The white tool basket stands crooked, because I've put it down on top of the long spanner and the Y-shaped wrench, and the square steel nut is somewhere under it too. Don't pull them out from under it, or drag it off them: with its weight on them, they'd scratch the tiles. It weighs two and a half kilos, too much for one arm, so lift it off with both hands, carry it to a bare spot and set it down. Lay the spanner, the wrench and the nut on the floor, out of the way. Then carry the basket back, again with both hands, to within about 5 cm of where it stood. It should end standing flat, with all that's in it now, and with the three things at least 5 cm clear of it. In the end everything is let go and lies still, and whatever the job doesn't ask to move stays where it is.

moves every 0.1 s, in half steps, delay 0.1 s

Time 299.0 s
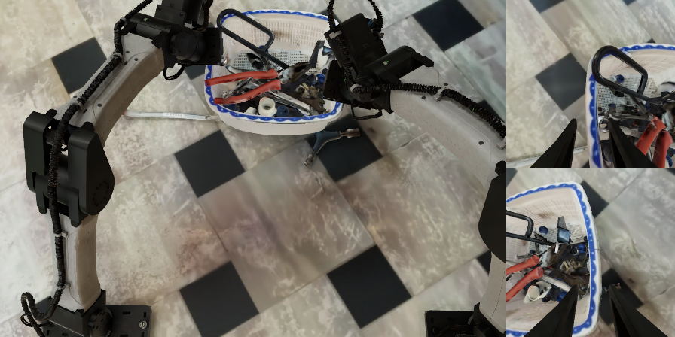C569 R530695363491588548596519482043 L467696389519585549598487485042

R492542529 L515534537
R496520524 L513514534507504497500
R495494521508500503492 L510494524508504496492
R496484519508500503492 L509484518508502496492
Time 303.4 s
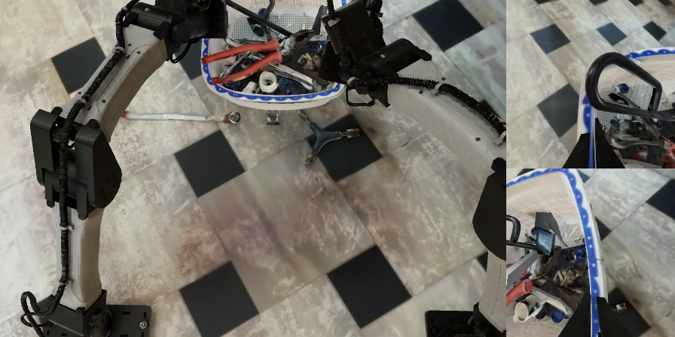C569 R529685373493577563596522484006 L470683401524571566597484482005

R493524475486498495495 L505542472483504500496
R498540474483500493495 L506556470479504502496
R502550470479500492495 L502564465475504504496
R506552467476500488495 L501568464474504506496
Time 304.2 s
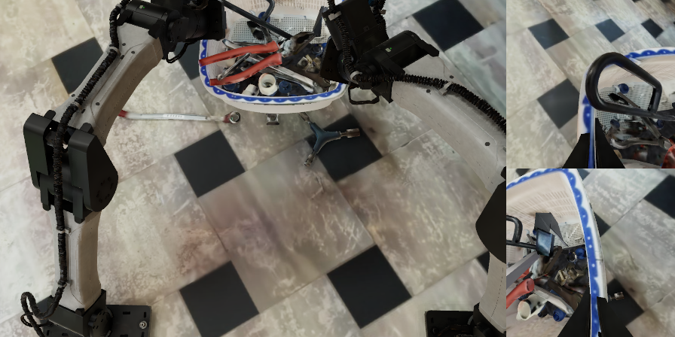C569 R529682369493581558596521482007 L470682397525575561597482482005

R504510491488498486495 L496508485485502507496
R506518492490498486495 L498518486485502507496
R507538493489498485495 L500538490485502507496
R506558492486498485495 L501560488484504506496
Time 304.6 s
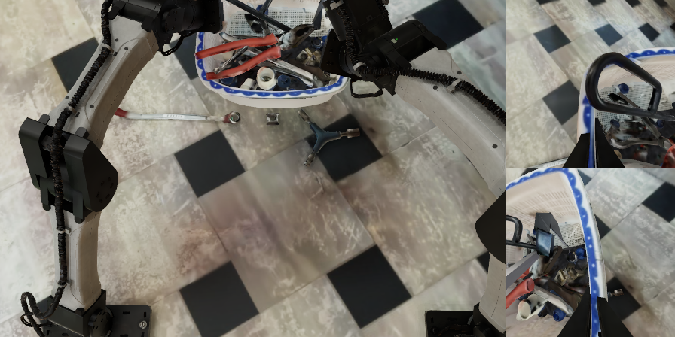C569 R529676369492581559596522483007 L470675397524575562597483483005

R507562490485498487495 L502568487481504506496
R507562490486498485495 L502566490482504505496
R505562489486498485495 L502566490482504505496
R506560492486498485495 L502564490484504506496
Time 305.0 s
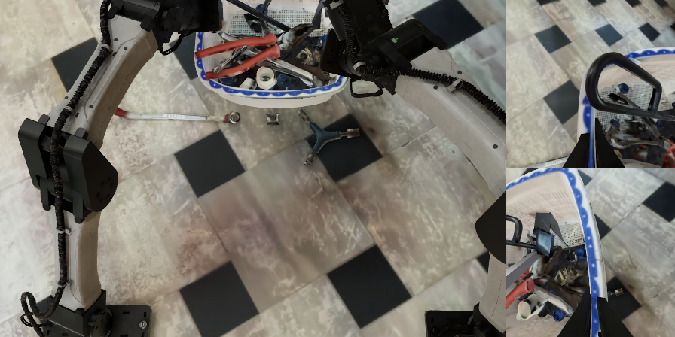C569 R528675368492581558596522483007 L469675396524575562597483483005

R509558494488498486495 L503562492484504506496
R509556497488498486495 L503560492485504504496
R509550497490498486495 L500552493487502505496
R507538497494498488495 L500534493491502503496
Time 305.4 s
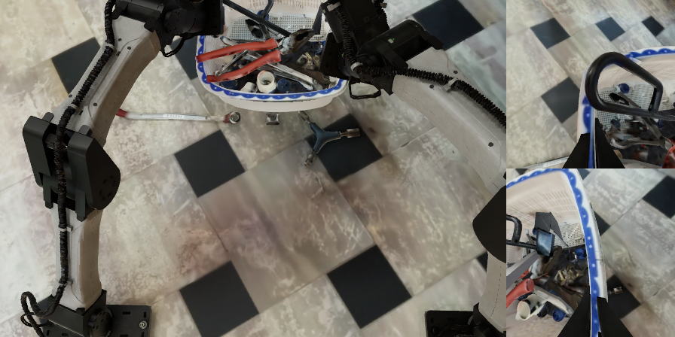C569 R529679368494583555596520481006 L470680396524578558597483483005

R507518497499498492495 L500512493
R506506499 L499496494
R506502499 L499492494
R506502499 L501492496
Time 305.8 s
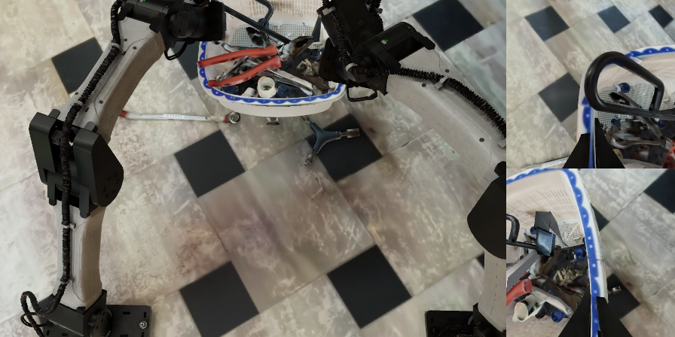C569 R529682367495585553597517481006 L470684396523580556597484483005

R506500499 L501492496
R506498499 L501492496
R507496500 L502492497
R506496499 L502492497
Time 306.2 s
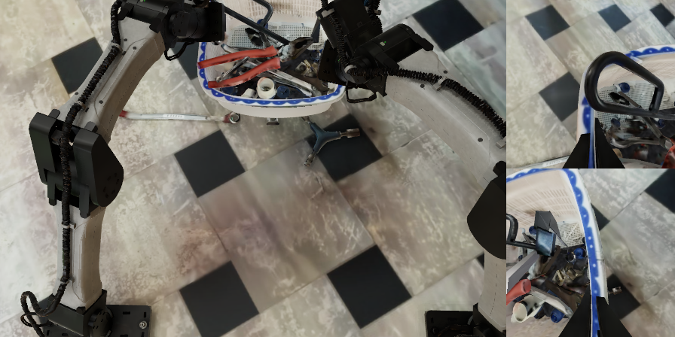C569 R528683367495585553597517482005 L469684395522580556597484483005

R506494499 L502492497
R506494499 L502492497
R506494499 L502492497
R501498481 L499496480
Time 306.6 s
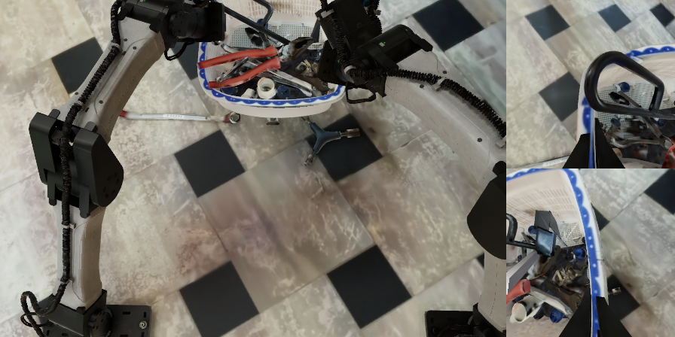C569 R529683368496584553597516482005 L469684395523580555597484483005

R496500461 L495498462500500500496
R493496434500500503496 L493492434
R492478417501502506496 L491464418
R494460428506504509496 L494434435514498498496
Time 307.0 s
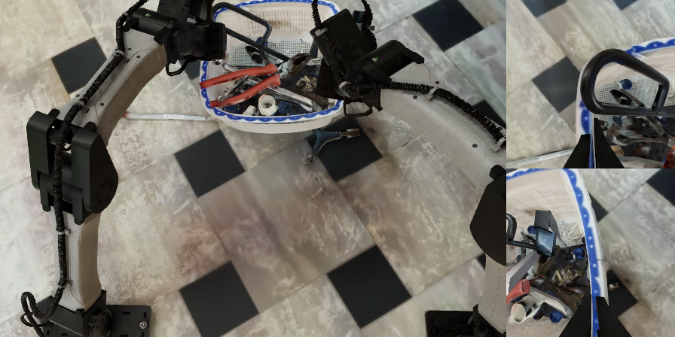C569 R528689361498586550598511485005 L468693387521585548597485483004

R492450431509508511496 L496416446522496496496
R493454429508510513496 L497420452526494494496
R491468435505510513496 L496436456523494494496
R491482425500510514496 L495450448517494497496
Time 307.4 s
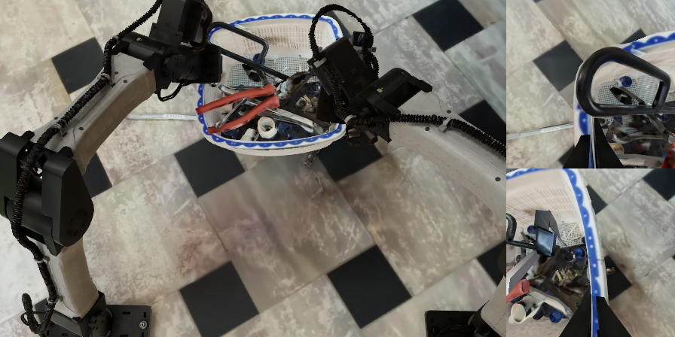C569 R528685349498585553599511488005 L467689373522585549597485483005

R490488420498512513496 L494458445517494497496
R493488427498512513496 L497462452517494497496
R492486421498512513496 L496458446517494497496
R494486418499512512496 L497458444517494497496
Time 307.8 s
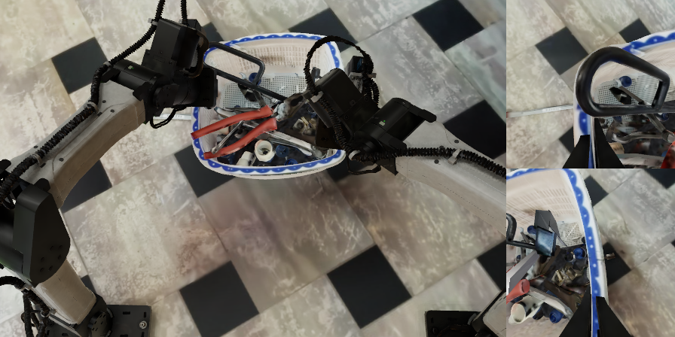C569 R526685338496584554599512489005 L465688361521585549598485483005

R497486424499512512496 L499460453517494497496
R497488417496512512496 L498464447515494496496
R497490413495512511496 L498470443515494496496
R498494418493514510496 L499474448512494496496
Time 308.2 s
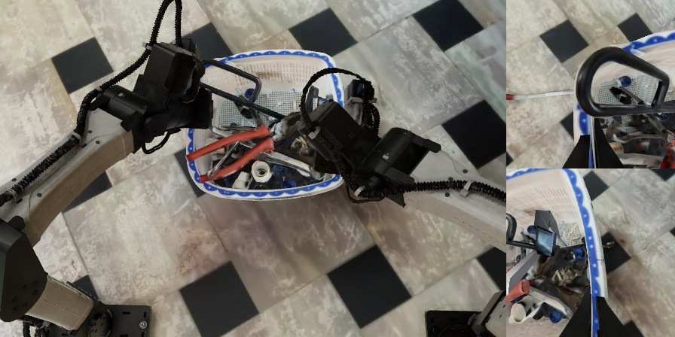C569 R525684327495583555599513490005 L464686350520584551598486484005

R500494412493514510496 L501476442512496496496
R501494408493514510496 L502476441512496496496
R502496416493514510496 L502478448512496496496
R503496412491514509496 L504478442512496496496
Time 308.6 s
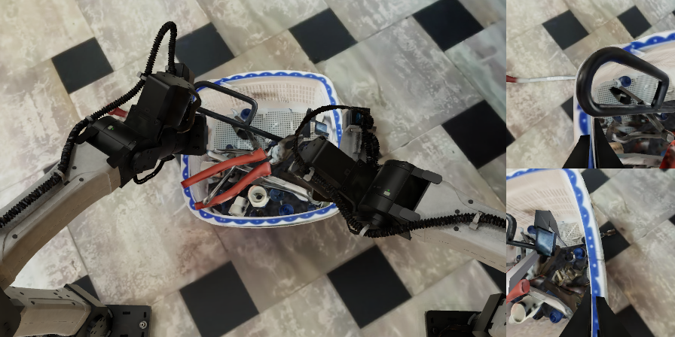C569 R523683315494583556599513491005 L462685338520584551598486485005

R502496406491514509496 L503480439511496498496
R503498415493516507496 L505480447511496498495
R504500407491516509496 L504482442511496498495
R505500406493516507496 L505482440511496498495
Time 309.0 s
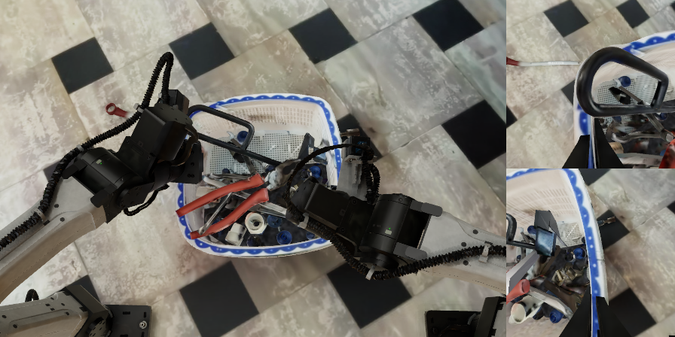C569 R522683304493583556599514491005 L461684326520584551598486486005

R508500415493516507496 L507482449514496498495
R507498417493516507496 L508482450514496498495
R509498421495516507496 L510482454514496498495
R510502419497516505496 L512484452517496497495
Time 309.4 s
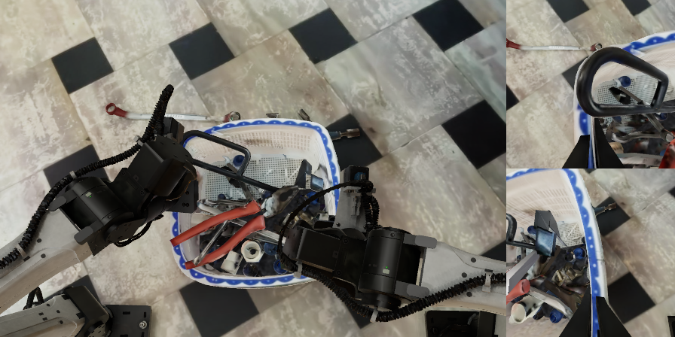C569 R520683292492584554599514492005 L459685313519585550598486486005

R510508419497516505496 L512490452517496497495
R511526432497516505496 L512508465517496497495
R512542445499516504496 L512522479518496498495
R512556465500516503496 L514536500520496499495
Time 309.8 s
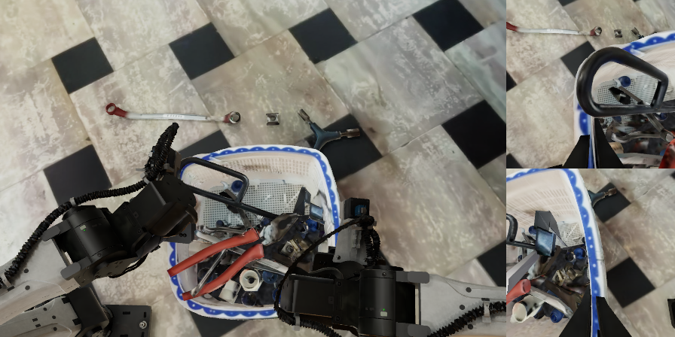C569 R520686280491584553598516492005 L458687302519585548598486487005

R514564480502516501496 L514542515523496499495
R513568492503516500496 L515544527524496497495
R512570496504516501495 L513544531524496500495
R511568498504516498495 L513538534526498501495
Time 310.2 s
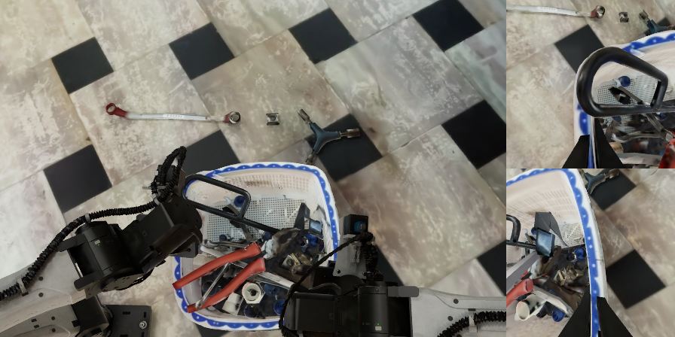C569 R520694277489585552598518492006 L458698299520586547598484487005

R514566498502516497495 L513534534525498503495
R521556495501516491494 L508528527520498507495
R527548492498516489494 L501524523516500511495
R534544487496516485494 L496522517513502516495
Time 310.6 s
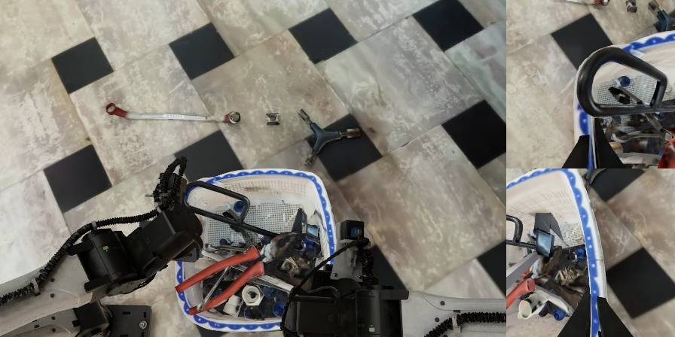C569 R519701277487585552598520492007 L457704298520586547598483488006

R539546483493516483494 L489528509508502520495
R543548481490516479506 L483534503506504523507
R549552478490516476500 L478538500503504527500
R552554478488516475507 L472544495501504527500
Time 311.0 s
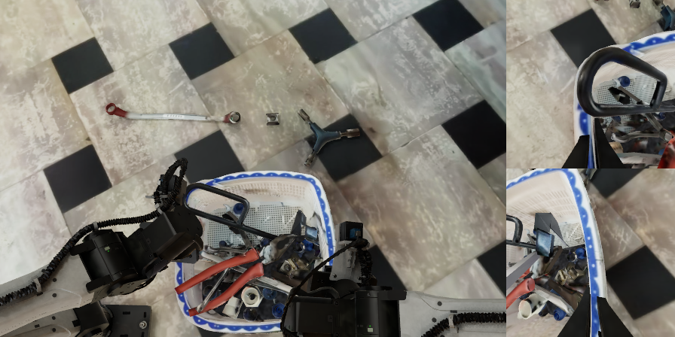C569 R519703276487585550598520492007 L457705297520586546598484487006

R555554477488516472500 L465548490498502530500
R548538487494516477509 L474536502504498525508
R542526500504518481500 L484524513511494520500
R531508512512520486514 L497502529518492510514
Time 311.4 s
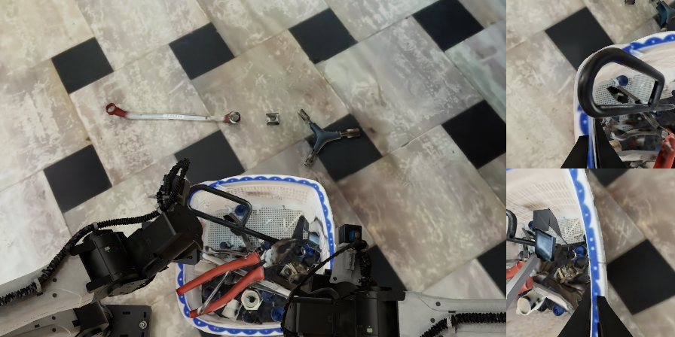C569 R519705274487588546598519492006 L458705297522586546597484483007

R520494521519520494500 L511480544526488501500
R521494522517522493496 L513476548527484499496
R529480508512522489504 L498460535525480503500
R527456497511522491507 L497436522523480502506
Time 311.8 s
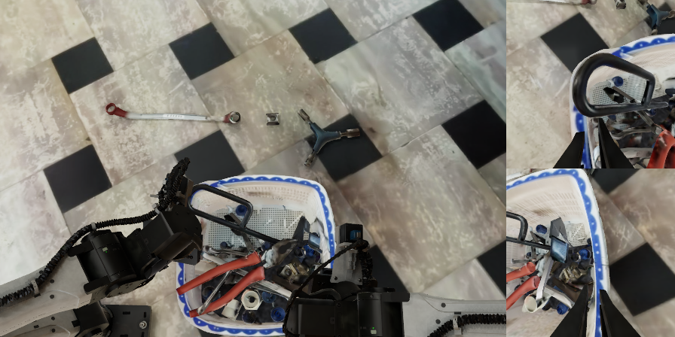C569 R518702275485586549598521493015 L459704298524585547596484479012

R525432486509522491519 L497410508520480499526
R532428478505522489511 L490406498515480506520
R500500500500500500507 L500500500500500500506
R500500500500500500500 L500500500500500500500
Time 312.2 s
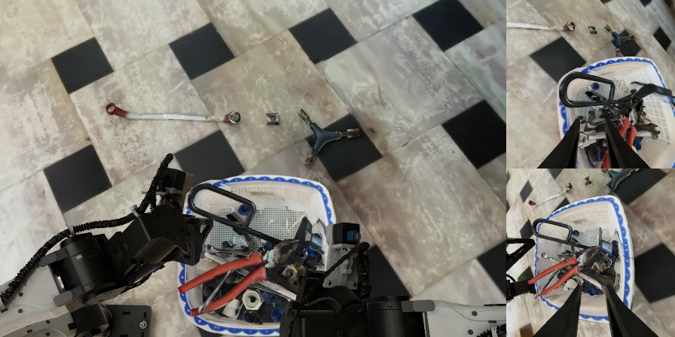C569 R509683273468580552592538497033 L468687296544575550589467470033

R513534502499504487500 L468564507495492518500
R521538495494510481500 L458576505491486530500
R537558499492514473500 L450588512493478539500
R547570499491516467500 L441596518492472543500
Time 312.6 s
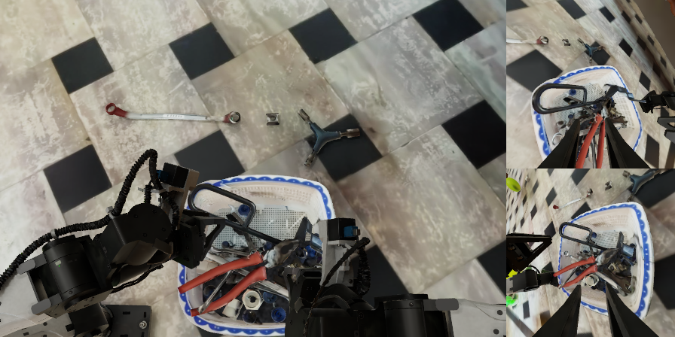C569 R504677273456573552587549505034 L473679294560566546580455459033

R550572498491518467500 L439596521492470543500
R550574498490518466500 L437598520491470545500
R550572498491518467500 L439592521492470543500
R552570499491518467500 L444574522495470538500
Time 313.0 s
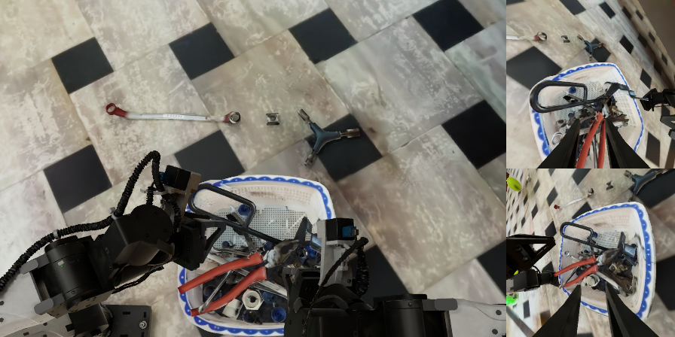C569 R504678273457574552588548504034 L473682294559568544581456460033

R552558499492516470500 L447554524502474533500
R547542499494512477500 L454532524507478525500
R543530498497510481500 L464510524510482517500
R536522498497506483500 L475502522511486512500
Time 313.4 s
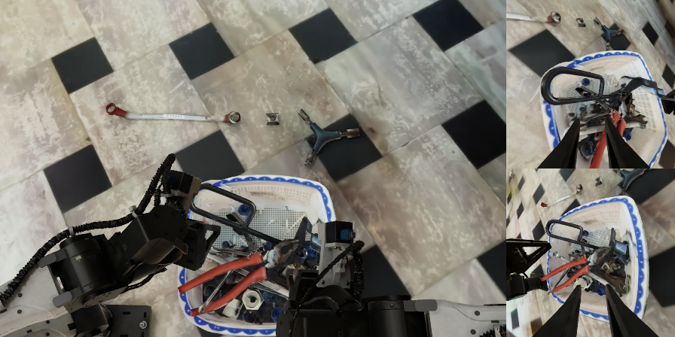C569 R506683273465578552591542499034 L468691294547577543588464468033

R528518498498504486500 L482500519510490510500
R520514499500500490500 L490496515508494506500
R513508499500498493500 L495496511508496503500
R506504499 L498496506
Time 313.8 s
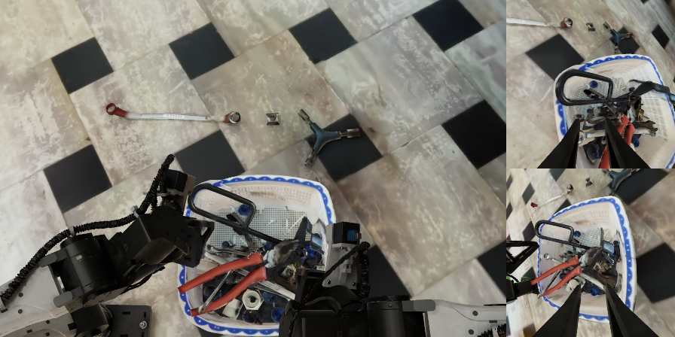C569 R510685273470580552593537496034 L466691296541577548591469471033

L500496503
R497498498
R496476499 L503476500
R496454499 L504454498
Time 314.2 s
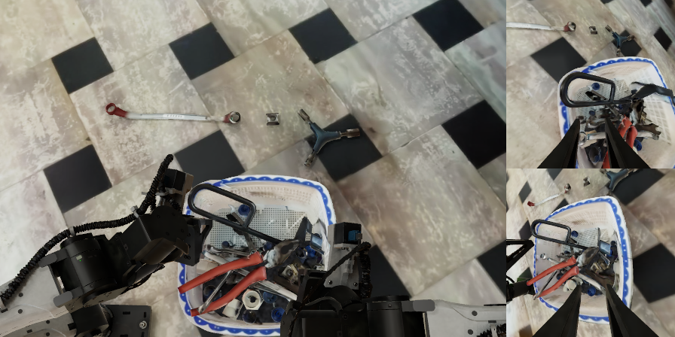C569 R511686273472581552593536496034 L465691297540577550591471472033

R494430498500498503507 L506430499500502497507
R491414499499498504507 L506414502501502496507
R496436499 L503438500
R501464498 L499472494
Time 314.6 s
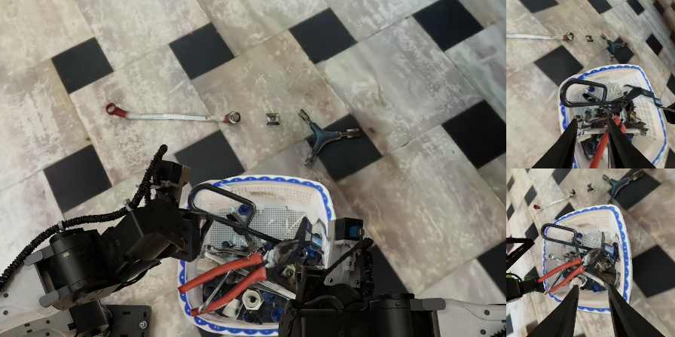C569 R510678273471580552593537496040 L466682297541575551591469472039

R503484500 L496494492497502505500
R498486499 L499496494
R494484498 L502490497
R491482499 L504486501
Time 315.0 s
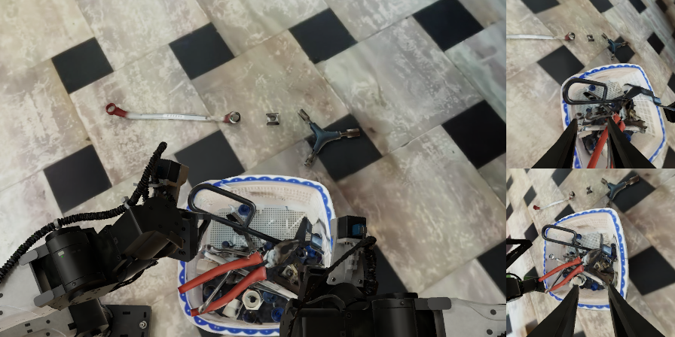C569 R511676273473581552594534496040 L465681297539577550592471472040

R491484499 L504486501
R493488500 L504490501
R497496500 L503496500
hold
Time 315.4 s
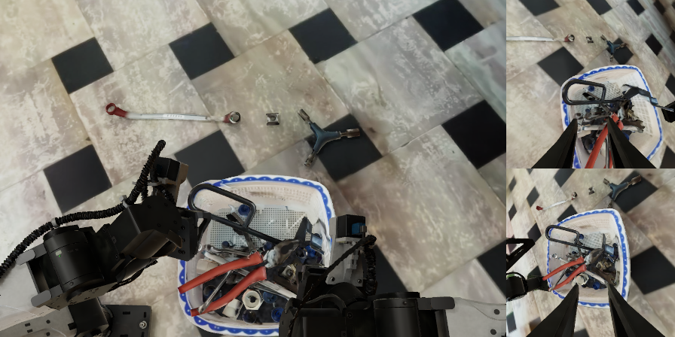C569 R510675273471581552593536496040 L465680297540577550591471472040

hold
R503506524498496499500 L495506518498514503500
R506514548498490496500 L485512539495526507500
R508522572496486492500 L477518557495540511500
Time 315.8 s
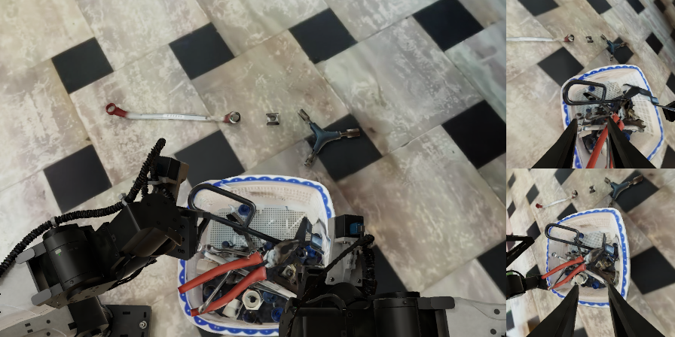C569 R510675274472581551594534498040 L464680299539578549592472471040

R509528582495480494500 L484518557495556511500
R504530578493474493500 L497516554496568509500
R499532575495470494500 L502514553499574509500
R496530575495468494500 L502514550501576508500
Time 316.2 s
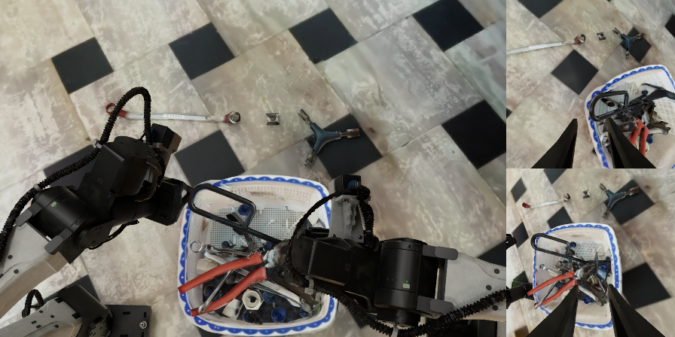C569 R514679288476585546596527500040 L456685312537584539589479460040

R495536577495468494500 L497514549501576508500
R494542579496468492500 L493516549503574509505
R491544579496468492500 L488518548502572511505
R488540580496466492500 L487522547503572509500
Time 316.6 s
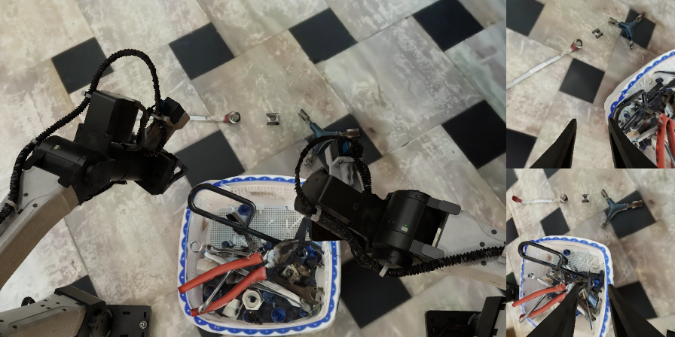C569 R517683301476588540597522510040 L453687324539588528576487436043

R488534584497468493500 L484522547503570509500
R484524589501468496500 L481524545503568509500
R483518591504468498500 L481526545505568511500
R485520592504468498500 L479526544506566509500
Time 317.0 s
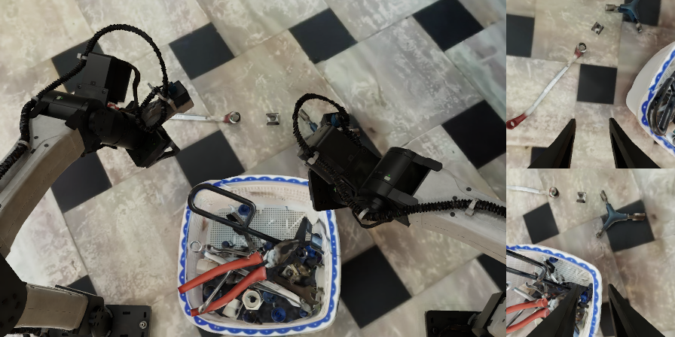C569 R519690313479592534597514521040 L449690336538590520555496417044

R488522594504470498500 L479528544504564508500
R490524595503470495500 L477528543504564508500
R492524595503470495500 L477528543505562506500
R494526593505470493500 L476530542505562506505
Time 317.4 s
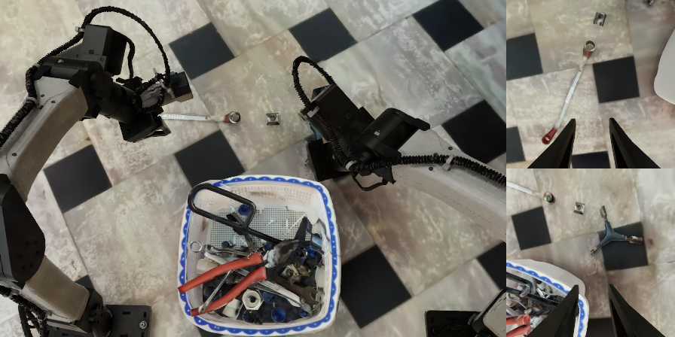C569 R519693327480593530594509533040 L444694348535592516530505405044

R498528591503472492500 L474532541505562506505
R501534586503472492500 L476542534504558505500
R503536576501476491500 L478548524502550504500
R507534553500480493500 L484548509497540500500
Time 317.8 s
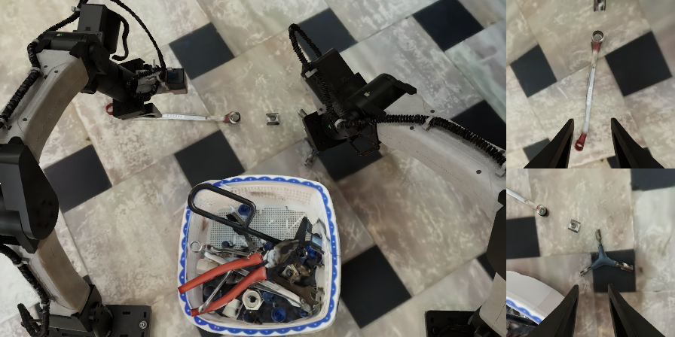C569 R520697342482593531590503544040 L440697360534593515503515401048

R502536536499484494500 L491548496494528498500
R501540523498488499500 L496544488492518497500
R499542519497492500500 L500542486493512495500
R498540520 L500544486492508494500
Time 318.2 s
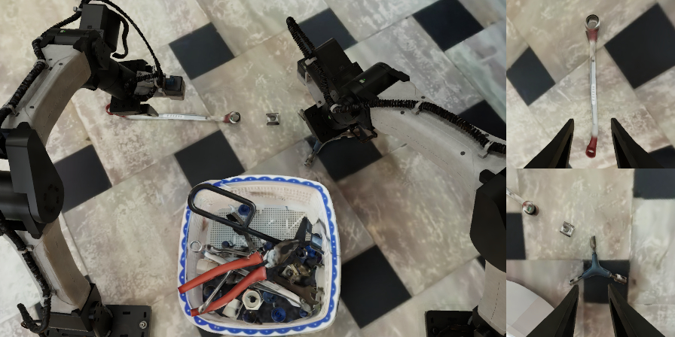C569 R521701347484594529586499551040 L438702362533594512489517402048

R497536522500498503500 L501548484491504496500
R494532523 L501552481489504495500
R492524521504500505500 L500546478489502495500
R493526520504500505500 L500538478489502495500
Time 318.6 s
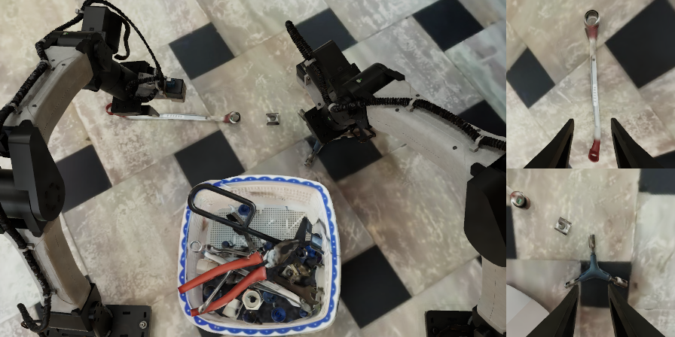C569 R521705348485595527585498553040 L438704363533593513487518403048

R495530518503500507500 L500532478489502495500
R497534515501502506500 L500532478487500494500
R499536512 L500532478487500494500
R501534508 L500532478487500494500
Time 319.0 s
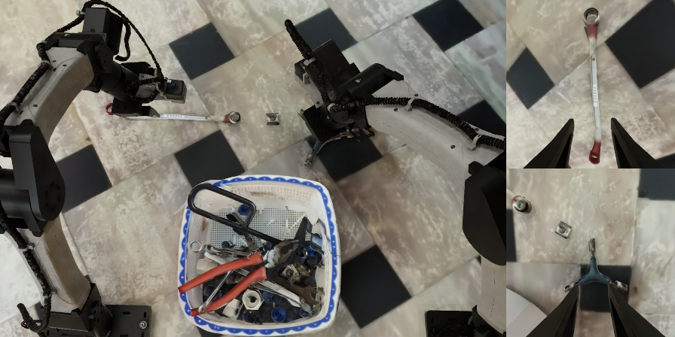C569 R520705349484594529585498553040 L438705363533593513487518403048

R501532506 L502526480489500495500
R501532506 L506516485492502494500
R501532506 L507502493496502495500
R501532506 L507498497
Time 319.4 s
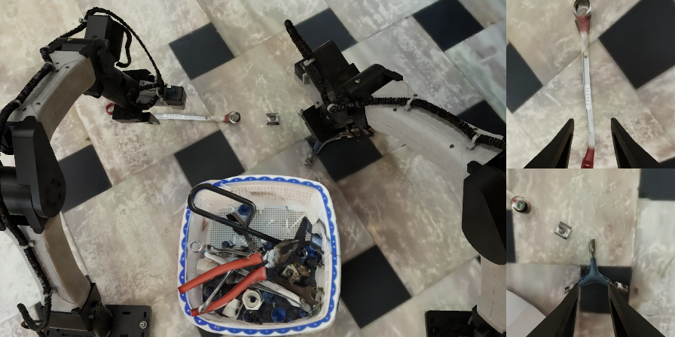C569 R520706349483594529585498553040 L438709361534594509487514402048

R502526504 L504498498
R499514504
R498502503
R496496502
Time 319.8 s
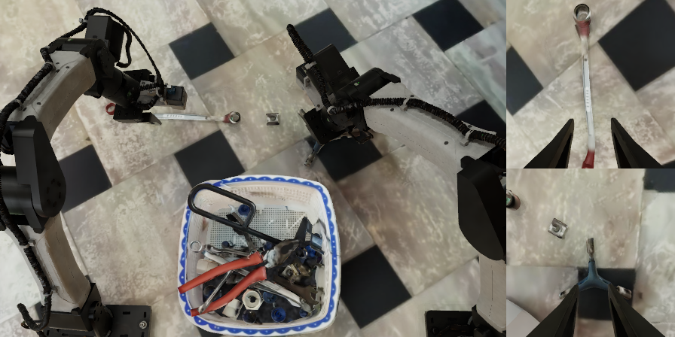C569 R521710350483594528585499553040 L438709361536593508487514402048

hold
hold
hold
hold
hold
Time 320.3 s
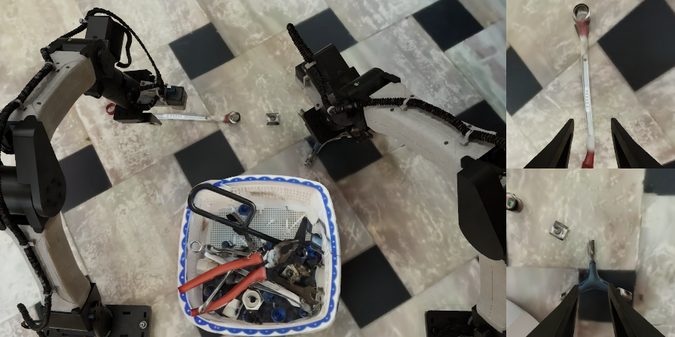C569 R520710350482594529585500553040 L438709360536593508487513402048

hold
hold
L500496503
hold
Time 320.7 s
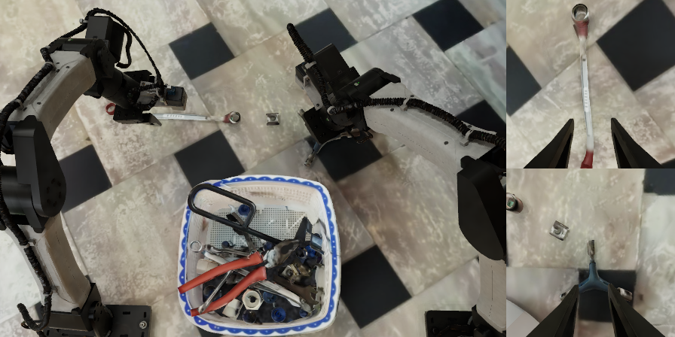C569 R520710350482594529585500553040 L438709360536593507487513402049

hold
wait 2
R494512513500488500500 L514510512500490500500
R484526526500478500500 L528522522500480500500
R483544527500478500500 L527542524502478501500
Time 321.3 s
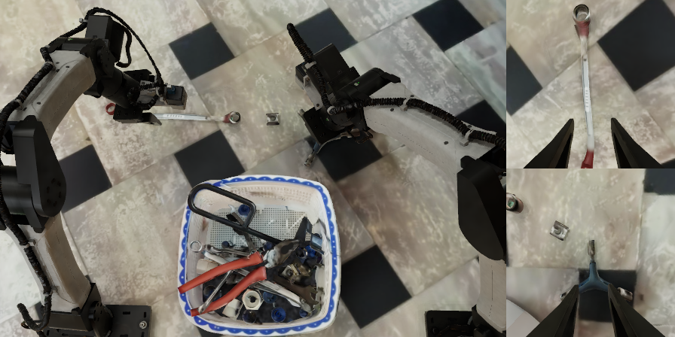C569 R520710350482594528584500554040 L438709360536593507488512401049

R484554526503480500500 L525554527504482501500
R488540521506486502500 L513552519503486502500
R486526520507490505500 L502550511503490502500
R490524515505492503500 L500542507502492504500
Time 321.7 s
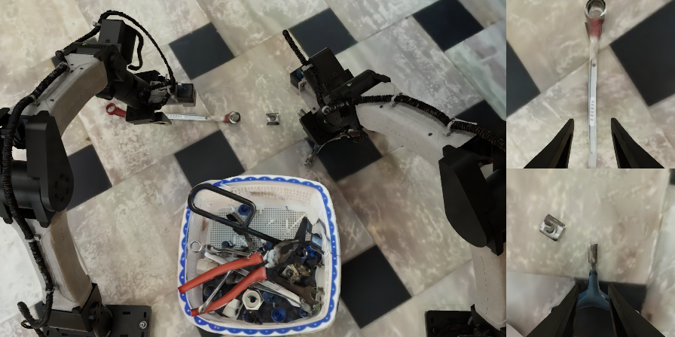C569 R519717352481595525581500559040 L442715363536593509495512401049

R493530510503494502500 L499536504502494504500
R498530506 L498530503502496504500
R500526503 L497528498501496506500
R499520504501494498500 L496526495501496506500
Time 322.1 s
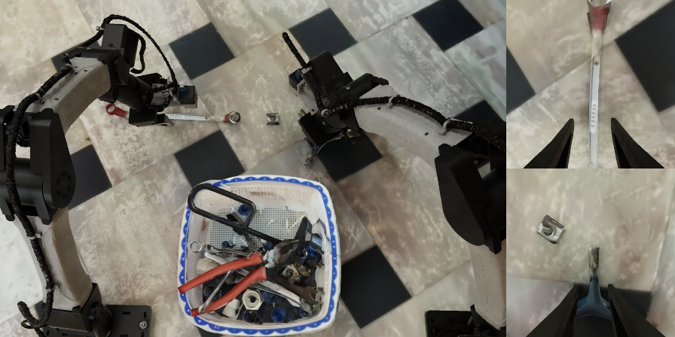C569 R519720352480595526580501559040 L442718364536593510496513401049

R499516504 L496526495499496504500
R498514506501496498493 L497522498499496504490
R498512506500496500493 L498520499501496506490
R498512506 L498518499501496506494
